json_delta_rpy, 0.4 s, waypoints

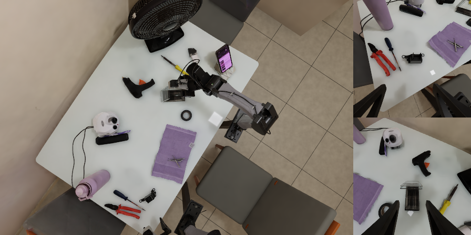R 402 -294 186, 61 40 -69, 53 -85 -2, 53. L 182 372 147, 61 -36 -71, -50 -87 1, 92. Camera 308 -123 1227, 3 -4 -100, -88 -47 0

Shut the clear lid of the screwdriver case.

{"right": {"position": {"x": 52.1, "y": 29.4, "z": 3.6}, "rotation": {"roll": -1.9, "pitch": 2.2, "yaw": -1.6}, "grip": 0.37}, "left": {"position": {"x": 0.0, "y": -0.2, "z": 0.0}, "rotation": {"roll": -0.1, "pitch": 0.0, "yaw": 0.0}}}
